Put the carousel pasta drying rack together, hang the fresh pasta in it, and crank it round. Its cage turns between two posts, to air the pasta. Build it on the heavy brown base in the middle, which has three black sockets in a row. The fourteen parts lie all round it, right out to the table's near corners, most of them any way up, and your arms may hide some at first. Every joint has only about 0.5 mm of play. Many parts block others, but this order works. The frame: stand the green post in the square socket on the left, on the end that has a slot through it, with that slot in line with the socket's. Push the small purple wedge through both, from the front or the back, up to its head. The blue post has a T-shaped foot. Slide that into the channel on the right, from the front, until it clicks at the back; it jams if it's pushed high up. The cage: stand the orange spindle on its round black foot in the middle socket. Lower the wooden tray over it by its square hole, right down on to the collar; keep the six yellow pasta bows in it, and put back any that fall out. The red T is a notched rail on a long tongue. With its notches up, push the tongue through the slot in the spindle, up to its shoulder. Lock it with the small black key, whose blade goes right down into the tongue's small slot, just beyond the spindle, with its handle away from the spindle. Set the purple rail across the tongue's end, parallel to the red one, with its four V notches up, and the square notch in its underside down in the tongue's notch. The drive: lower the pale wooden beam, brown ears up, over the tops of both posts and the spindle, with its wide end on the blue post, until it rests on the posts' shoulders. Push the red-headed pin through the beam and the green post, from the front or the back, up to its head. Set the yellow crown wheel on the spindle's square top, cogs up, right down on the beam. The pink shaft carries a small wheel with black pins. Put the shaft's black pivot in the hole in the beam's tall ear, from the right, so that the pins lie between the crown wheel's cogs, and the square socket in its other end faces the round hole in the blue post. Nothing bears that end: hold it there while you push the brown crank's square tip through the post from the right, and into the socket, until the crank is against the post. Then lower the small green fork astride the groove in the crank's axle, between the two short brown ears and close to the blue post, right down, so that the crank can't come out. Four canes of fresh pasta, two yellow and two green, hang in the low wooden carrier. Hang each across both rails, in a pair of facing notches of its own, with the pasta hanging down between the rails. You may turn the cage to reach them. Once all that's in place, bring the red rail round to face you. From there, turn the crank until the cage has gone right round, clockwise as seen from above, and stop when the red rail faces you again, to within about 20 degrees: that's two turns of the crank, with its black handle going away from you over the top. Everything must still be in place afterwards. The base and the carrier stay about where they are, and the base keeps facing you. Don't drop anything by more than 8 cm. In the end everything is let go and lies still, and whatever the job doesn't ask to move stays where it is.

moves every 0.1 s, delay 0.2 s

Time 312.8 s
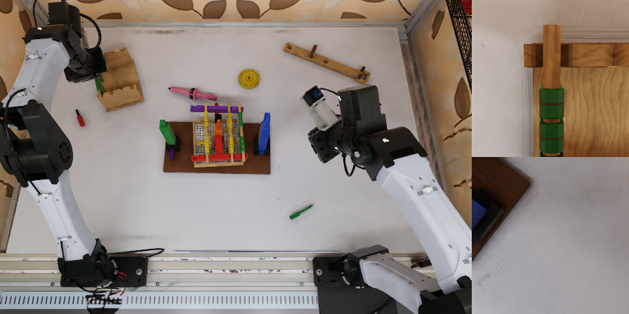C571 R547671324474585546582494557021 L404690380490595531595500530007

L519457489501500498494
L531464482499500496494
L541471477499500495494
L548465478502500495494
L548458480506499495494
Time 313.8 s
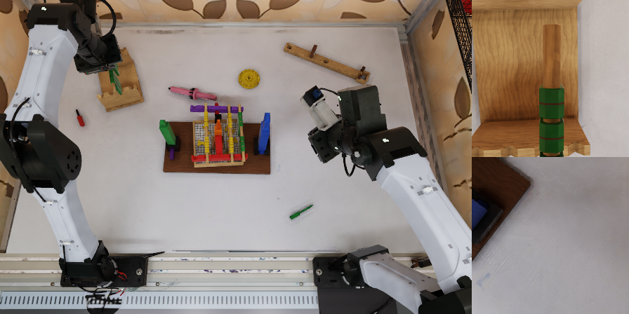C571 R547671324474585546582494557021 L424673372497596529596495528007

L533465484507498497494
L532465483507497497494
L536465479507497497494
L528468482507498498494
L530468481507498499494
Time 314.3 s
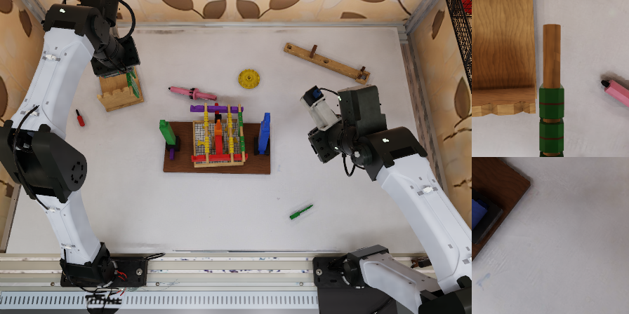C571 R547671324474585546582494557021 L438669367500596529596491527007

L529468480507498499494
L533469477507498499494
L526471480507498499494
L527470479507498499494
L526471478507498500494
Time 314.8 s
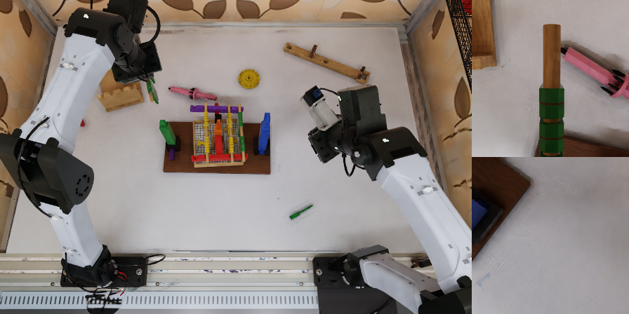C571 R547671324474585546582494557021 L453665360502595530597490524007

L530472475507499501494
L524473479507499500494
L524475476507500501494
L522476474507500502494
L525477470507501503494
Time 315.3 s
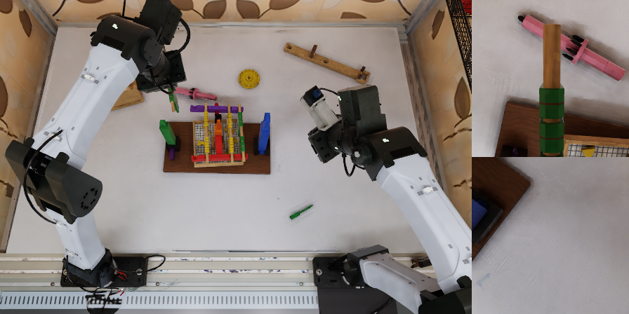C571 R547671324474585546582494557021 L466663353503595531598491520007

L519476477508500502494
L517480474508502503494
L513483472508502505494
L512484471508503506494
L511485472509504505494
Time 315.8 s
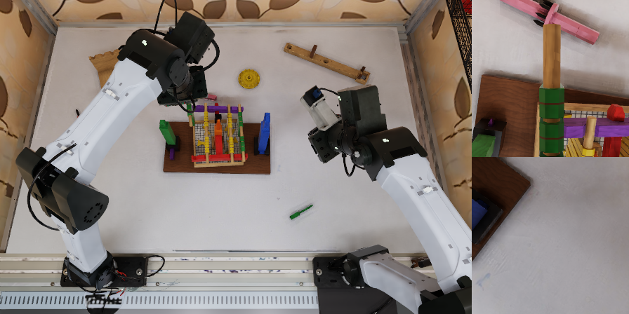C571 R547671324474585546582494557021 L475664343498595531599497514007

L505486476508504505494
L499487481508502504494
L498484488509501502494
L497485491509500501494
L497485494509500500494
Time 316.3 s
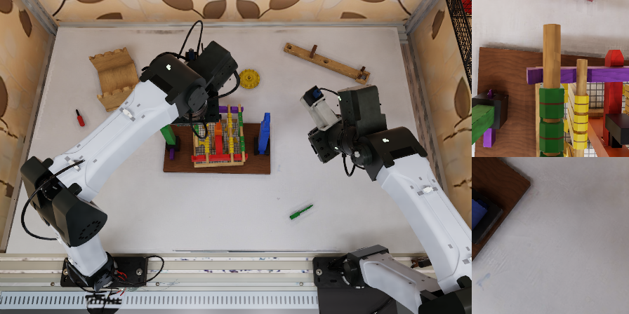C571 R547671324474585546582494557021 L479667333492595531600507505007

L498486496509500499494
L498487497509500499494
L498487499509500498494
L498487501509499497494
L498484502509499497494
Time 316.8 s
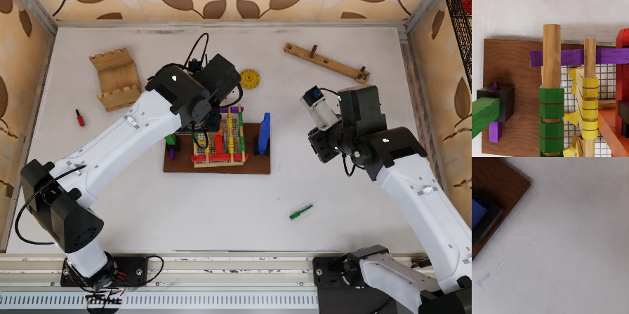C571 R547671324474585546582494557021 L479670331489594532599510503007

L499482502509499497494
L499480502509499497494
L499480501508499497494
L498480501508499497494
L498479500508499497494
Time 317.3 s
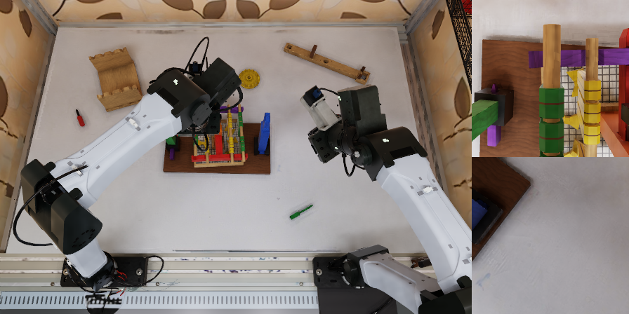C571 R547671324474585546582494557021 L479671331489594533599510503007

L499481500507499497494
L500487500505499498494
L500496501
L500502501
L500504501
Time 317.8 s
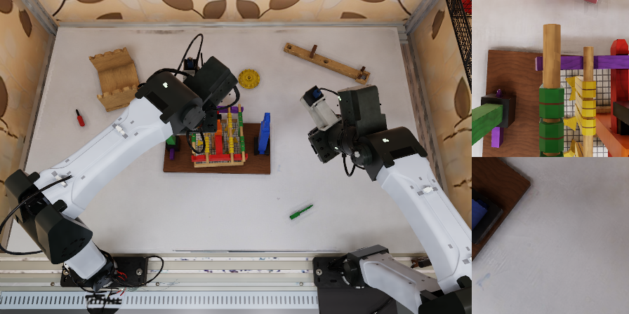C571 R547671324474585546582494557021 L478665331492591540600507505007

L500503500
L500503500
L500503500
L500503500
L500503500
L501503500
L501502500
hold
L501504500
L501506500500500501494
L501509499500500502494
L501512499500500503494
L501514500500500503494
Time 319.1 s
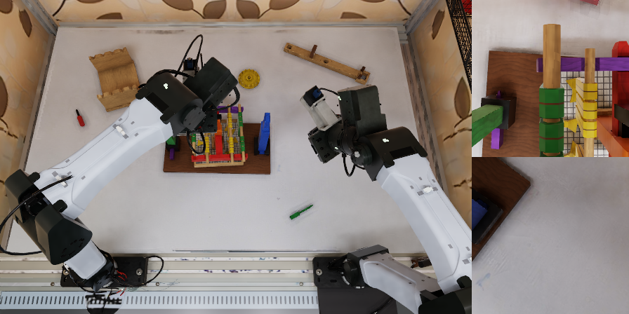C571 R547671324474585546582494557021 L478666331491592539600508505007

L501516501500500503494
L499520502
L498522503
L498522503
L499517504
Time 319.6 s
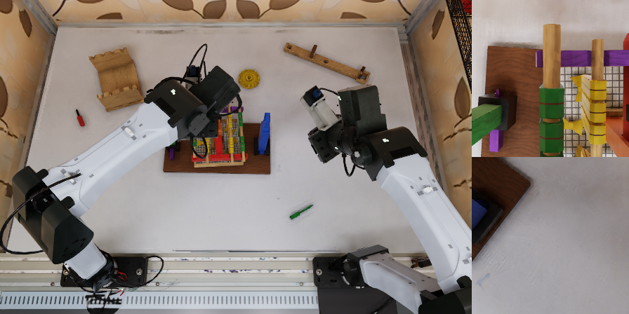C571 R547671324474585546582494557021 L477673330488592538599511505007

L500512505
L500509505
L500507504
L499507503
L499506503
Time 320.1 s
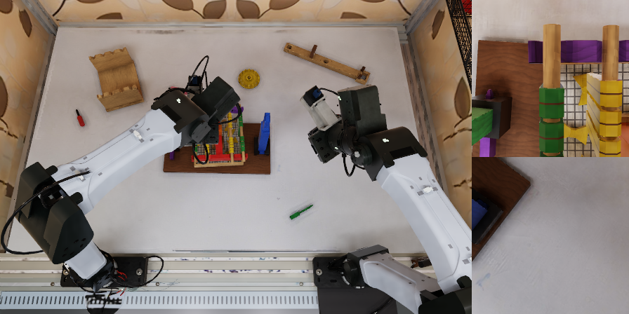C571 R547671324474585546582494557021 L477680330488592538599511505007

L499505503
L498503503
L499503502
L499502502
L500500503
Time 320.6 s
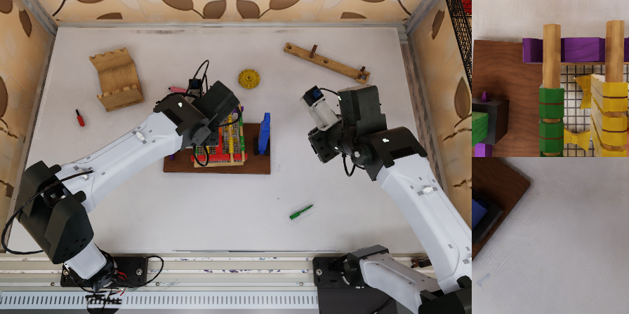C571 R547671324474585546582494557021 L477682330488592538599511505007

L500499503
L500498503
L500498503
L500499503
L500499503
L500499502
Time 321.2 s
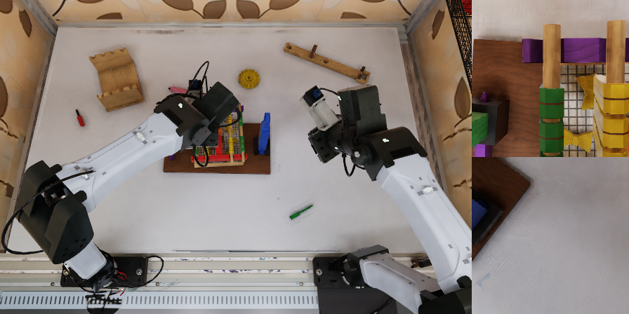C571 R547671324474585546582494557021 L477683330488591538599511505007

hold
hold
hold
L500499500500499500514
L500499500500499500512
L500499500500499500510
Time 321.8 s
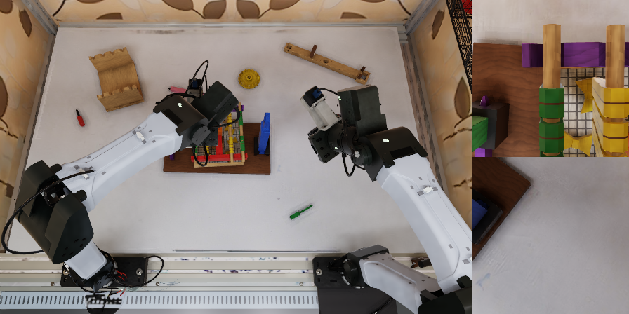C571 R547671324474585546582494557021 L477683331488591539599511504008

hold
L499499498
L499499498
L499499498
L499499499
L501492495
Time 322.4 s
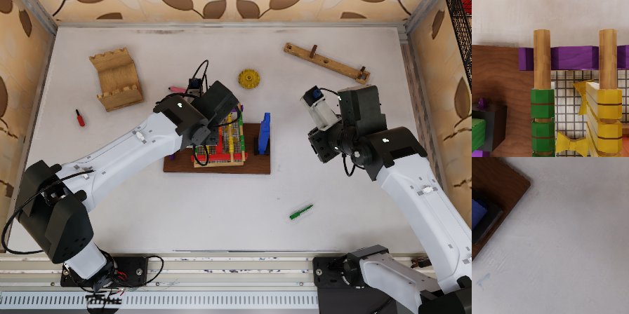C571 R547671324474585546582494557021 L477682331488591539599511505019

L503485492499501500500
L505476487
L505470482499502500500
L507473472495503498500
L506478468492502496500
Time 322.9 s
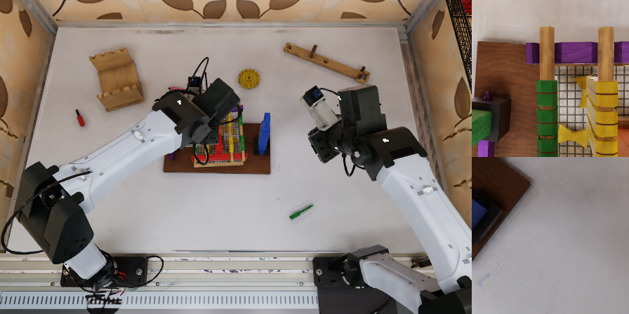C571 R547671324474585546582494557021 L479678329488592539599511505019

L504486472492502496500
L505493473491502495500
L506498475491502494500
L507498476491502493500
L507499477492502493500
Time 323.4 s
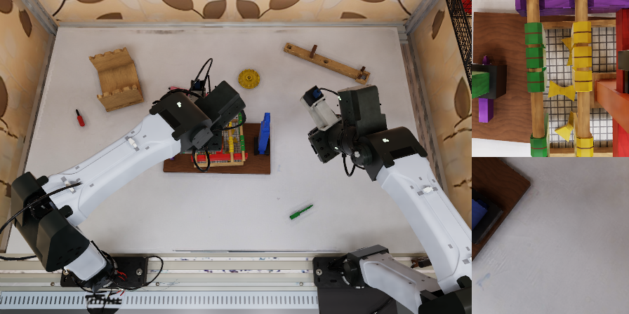C571 R547671324474585546582494557021 L480673322491594532600509502019

L505500479492502494500
L504501482493502496500
L503502482494502497500
L503502482494502497500
L503502481493502496500
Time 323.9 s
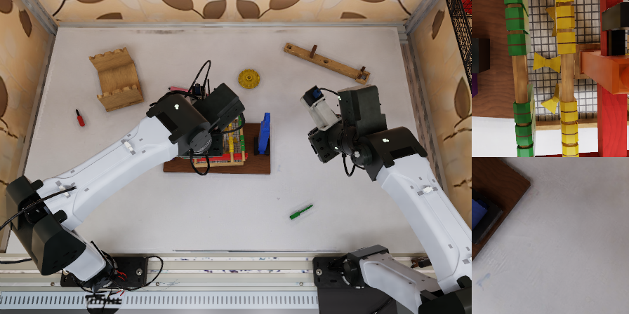C571 R547671324474585546582494557021 L482673318496596527600504501019

L503501483494502496500
L502501486495502497500
L501500488496501498500
L500500489497501498500
L500500490497501498500
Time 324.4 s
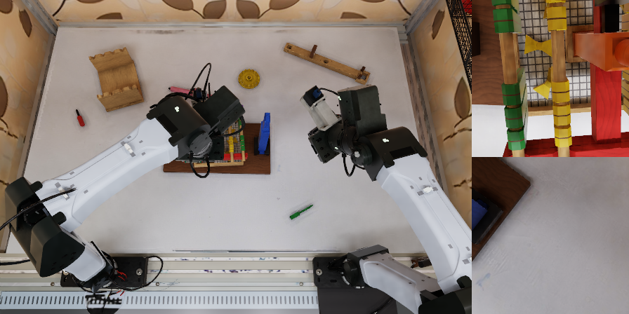C571 R547671324474585546582494557021 L483673315499597523600501500019

L500500490497502498500
L501499493
L501500495
L500501497
hold
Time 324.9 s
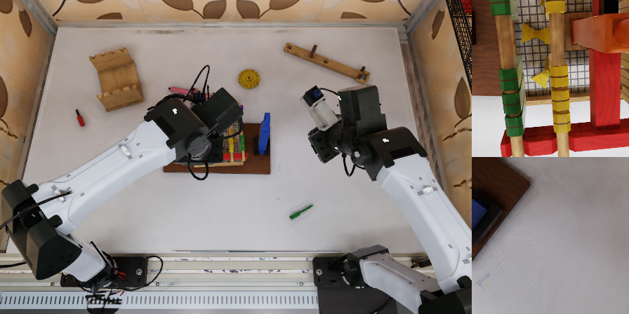C571 R547671324474585546582494557021 L483673313501598521600499500019

hold
hold
hold
L500499501501500501481
L500499501501500501481
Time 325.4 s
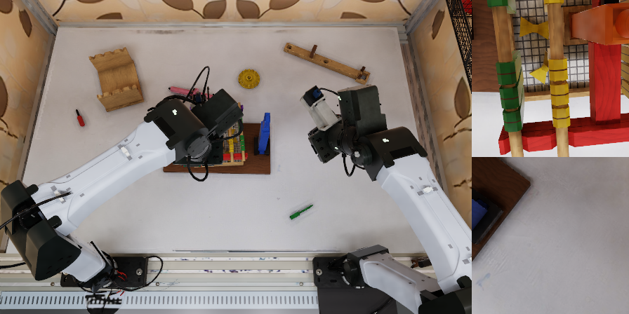C571 R547671324474585546582494557021 L483673312501598520600499500019

L500499501501500501495
hold
L500499502
L500499502
L500506502
L500512501
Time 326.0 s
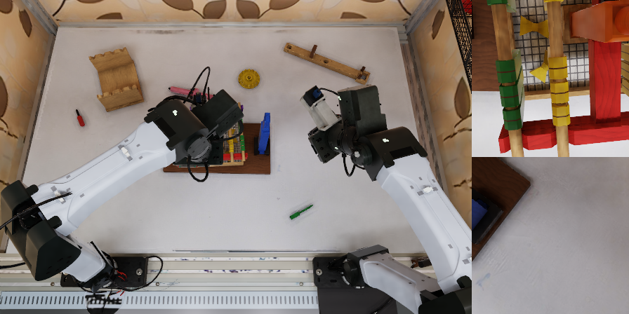C571 R547671324474585546582494557021 L483673312500598520600500499000

L500517501
L501518502
L503513504
L504510504
L504510504
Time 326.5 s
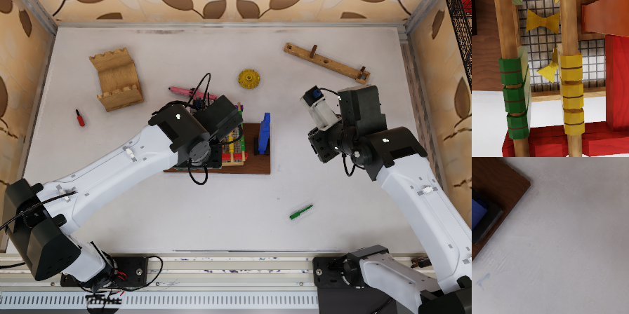C571 R547671324474585546582494557021 L482678311498598519600502499000

L503510503
L503509503
L502509503
L502509502
L502509502
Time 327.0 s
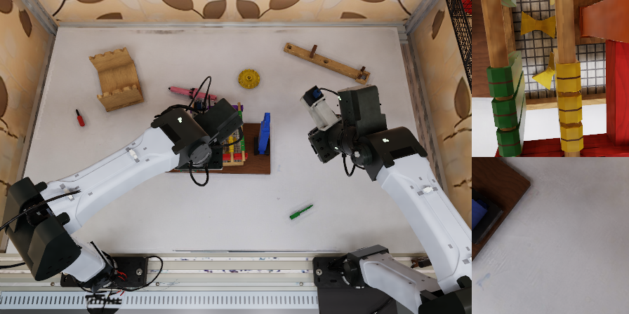C571 R547671324474585546582494557021 L482681312499598520600501499000

L502508502
L503507503
L502506503
L502505503
L502505503
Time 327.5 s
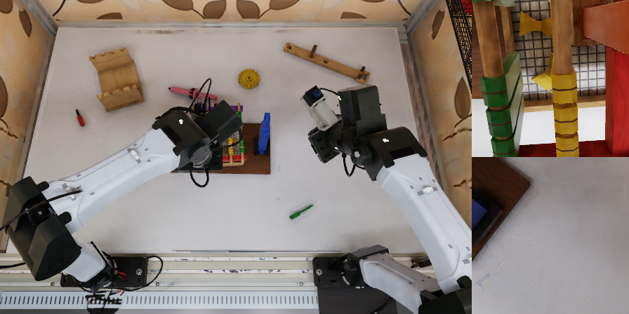C571 R547671324474585546582494557021 L482682311499598520600501499000

L502504503
L502504502
L502504502
L501503502
L502502502
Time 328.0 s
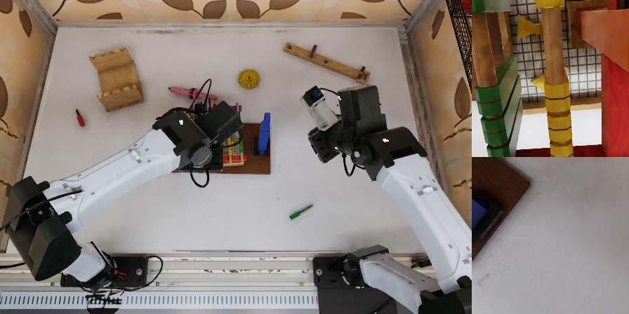C571 R547671324474585546582494557021 L482683312499598520600501499000

L502501502
L502501502
L502501502
L502501502
L502501502
L502501502
L502501502
L502501502
L502501502
R503498515500506500507 L501498502
R506496529501512501507 L500495502
R508494543502517501500 L500491503
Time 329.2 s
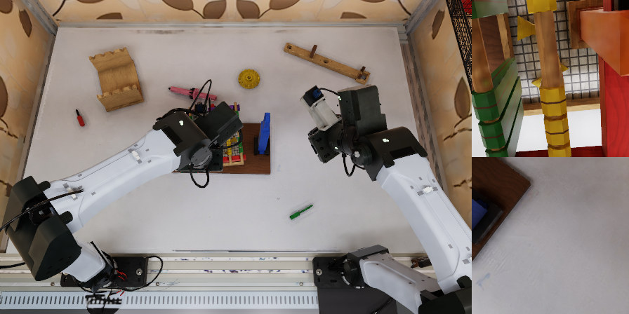C571 R547671325474585546582494556024 L482683311499598520600501499000

R510493550504520501500 L501486503
R509491549505520501500 L502483502
R510493549506521502500 L501477500501501500500
R510495550506522502500 L497475494
R511497548505522502500 L494474491499502503500
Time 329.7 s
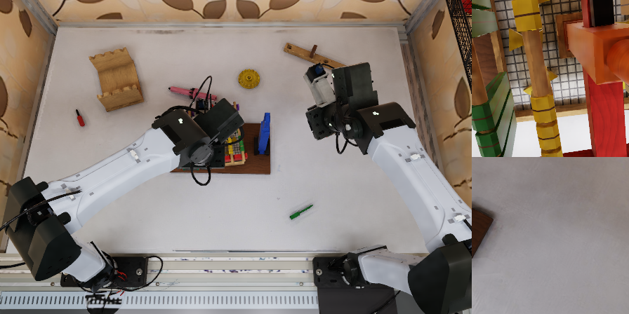C571 R548671340483584551592494540027 L485679314503597523600497499000

R511499550505522502500 L493477487502504504500
R511500550505522502500 L493480483505506505500
R511501549506522502500 L494481482507508505500
R512504548506522502500 L492482482510509504500
R512506548506522502500 L494484485512509504500
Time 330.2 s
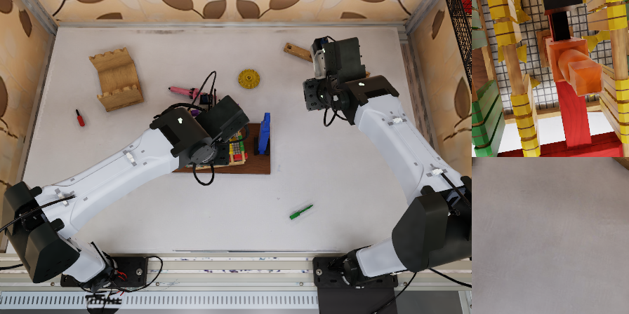C571 R550673358495583556598495517027 L488674313504595530600497494000

R512507548505522502500 L495486486513509504500
R512509548505522502500 L498485489514509503500
R513511547505522501500 L498486490515509503500
R514514546505523501500 L497485491516509503500
R514517545505523501500 L498484491517510502500
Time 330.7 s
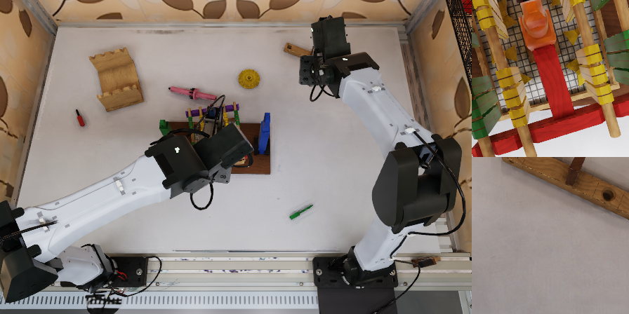C571 R552677375506581559600497494027 L489671308507589545598501483000

R514519543504522501500 L499484491517510502500
R514518537503520501500 L499484493516509502500
R514520534502520500500 L501482492519510502500
R515522531502520500500 L502482491521511502500
R514521525501517499500 L503481489523513502500
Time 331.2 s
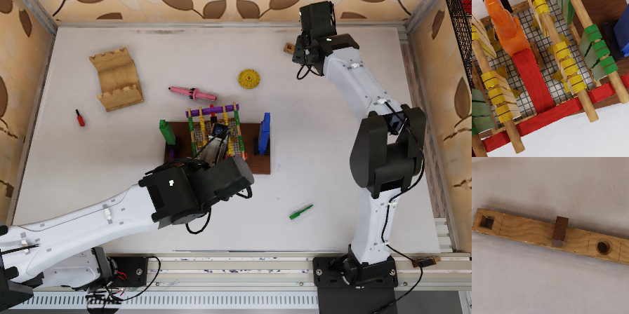C571 R554684392517578560596500472027 L492669304514578561595506471000

R513520517499514499500 L505479491525513502500
R512514507499510498500 L506478492525512501500
R510508502499507498500 L507477492526512501500
R509506499499505498500 L508476492526513501500
R508506499499504498500 L508475492526513500500
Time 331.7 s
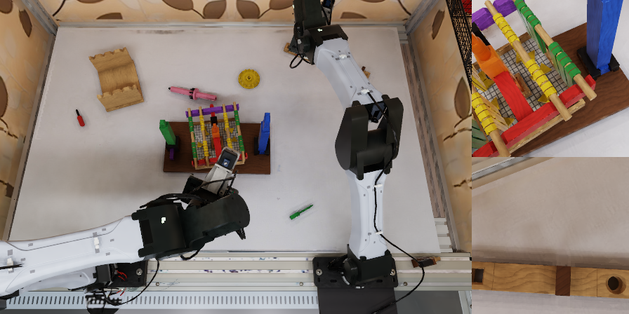C571 R556688400524577559592502460027 L495666298526559576588518457000

R507505500499504498500 L510474492526513499500
R507505500499504498500 L511473491526513499500
R506505500499503498500 L512473490526513499500
R505505499 L512472490524512499500
R503504499 L510474493519509498500
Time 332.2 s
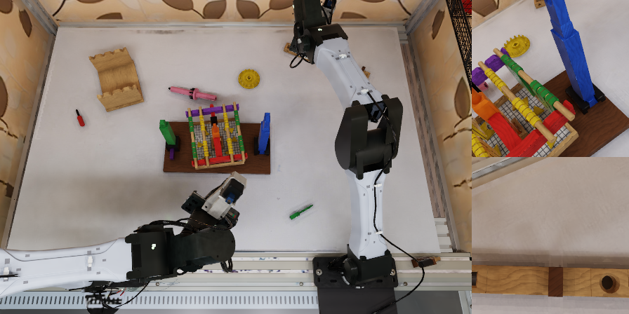C571 R557689400526577558590501457027 L498664294540535585579533449000

R501502500 L509474494516508497500
L508476494514508497500
L507480492513508498500
L508482492512508499500
L509483491512508499500
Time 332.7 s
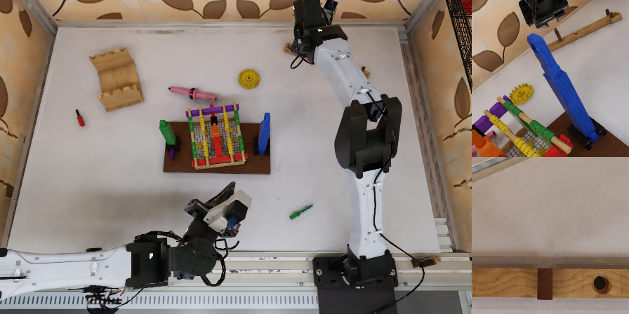C571 R558690400528577557590500456027 L501659291549518585574543449000

R499499501 L508486492510508499500
R499499500 L508490492508507500500
R499499500 L508493494505506501500
L508495494503505501500
L507498495502505502500
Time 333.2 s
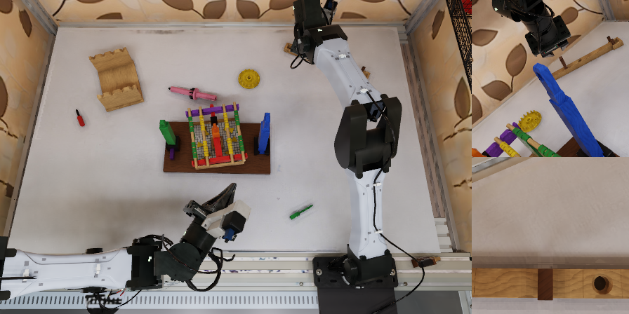C571 R558690400528577557590500456027 L502655290553507585573547451000

L506500495501505502500
L506501495501505503500
L506502495500504503500
L505501496500503503500
L503501497500502502500
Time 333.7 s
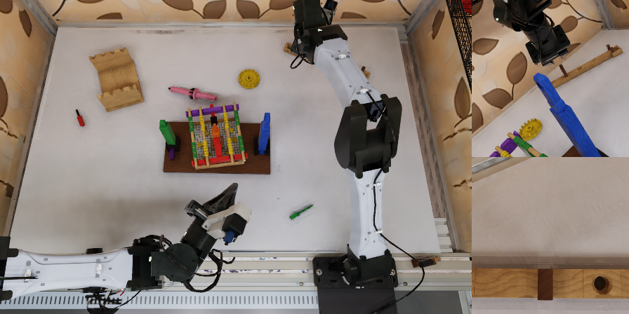C571 R558690400528577557590500456027 L503654290554506584572548450000

L502501499
hold
hold
hold
L500498500
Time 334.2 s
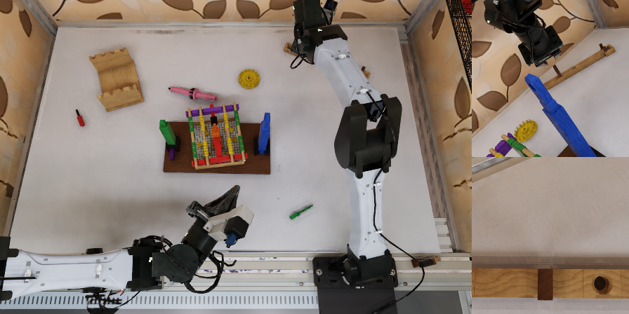C571 R558690400528577557590500456027 L503655289556507583570550448000

L500497500
L500497500
L500497501
L500497501
L500498501
hold
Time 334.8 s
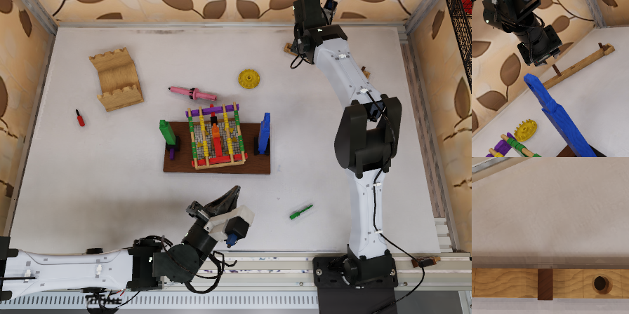C571 R558690400528577557590500456027 L503655289556507582570550448000

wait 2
R501511503
R502521505
R503529509
R505533511
R505529509
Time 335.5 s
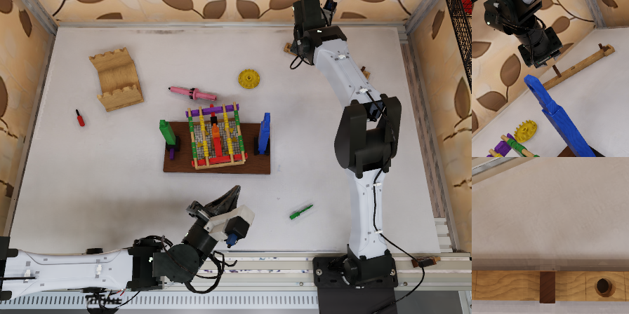C571 R558692401528577558590501456027 L504655289556507582570550448000

R505523510
R504514511
R503508512
R503507511
R503507510
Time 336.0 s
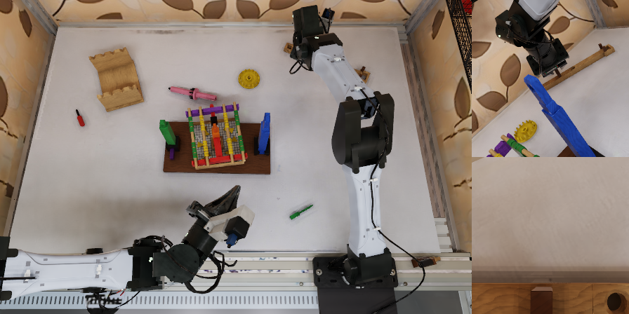C571 R560701403528578556590500456027 L504655289556507582570550448000

R504509510
R503509509
R504510508
R503510508
R502507507
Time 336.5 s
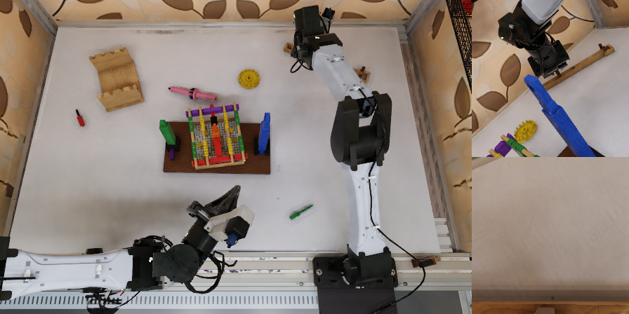C571 R561703405528577557590500456027 L504655289556507582570550448000

R502505506
R501504505
R501503505
R501503504
R501504503
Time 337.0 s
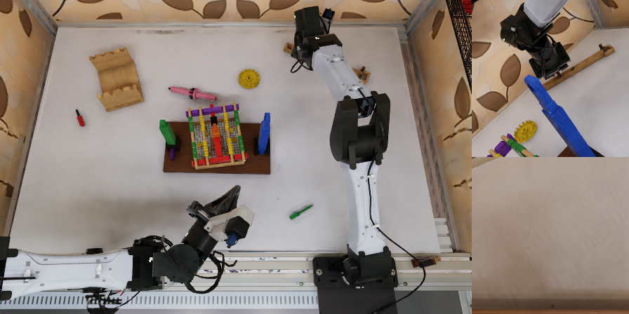C571 R561704406528577557590500456027 L504655289556507582570549448000

R501504502
R501503502
hold
hold
hold
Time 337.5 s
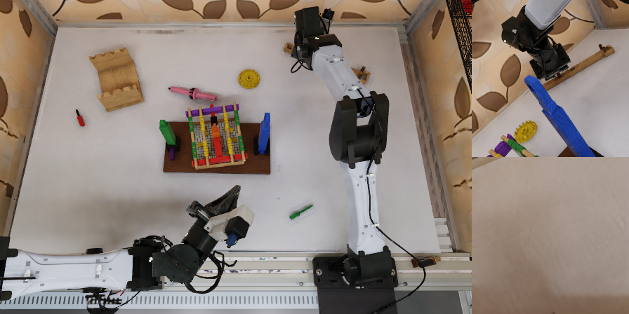C571 R561705407528577557590500456027 L504655289556507582570549448000

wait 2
R500499500501500500472
R500499500501500500472
R500499500500500500490
R500500498500501500491
R500500498500501500491
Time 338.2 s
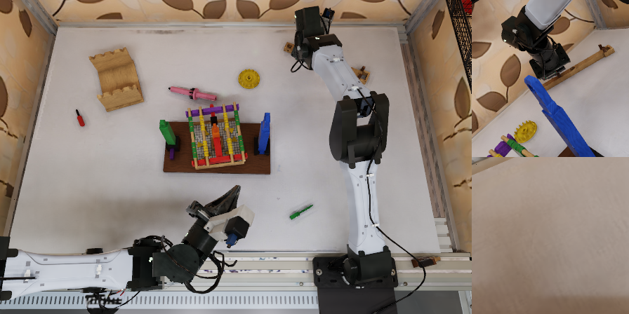C571 R561705408527577558590501456010 L504655289556507582570549448000

R500500498500501500491
hold
hold
hold
hold
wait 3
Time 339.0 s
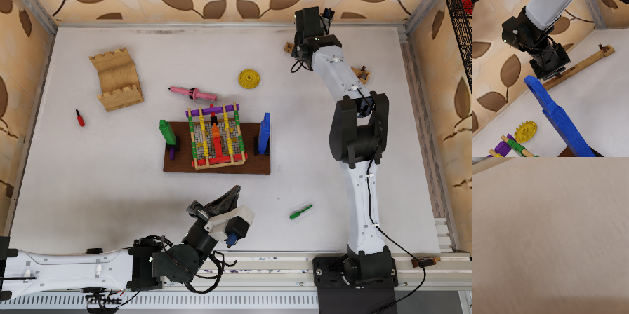C571 R561705408528577558590500456010 L504655289556507582570549448000

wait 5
R498491499
R497481499500499500491
R489471491
R483460484501497500491
R475455477502495499491
